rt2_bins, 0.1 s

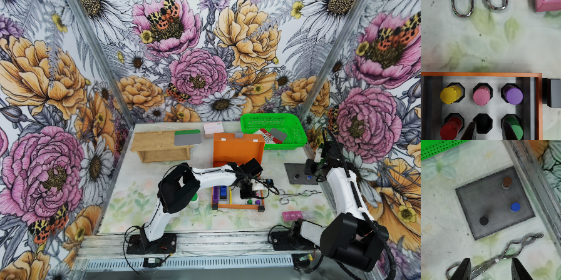R 259 -412 161, 46 -20 -87, -42 -91 -1, 39. L 194 -146 65, -2 -47 -88, -100 5 0, 26. Camera -155 65 881, 65 -2 -76, -2 -100 0

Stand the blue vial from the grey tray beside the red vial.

0 130 123 120 128 126 119 146 129 140 131 129 129 138 187
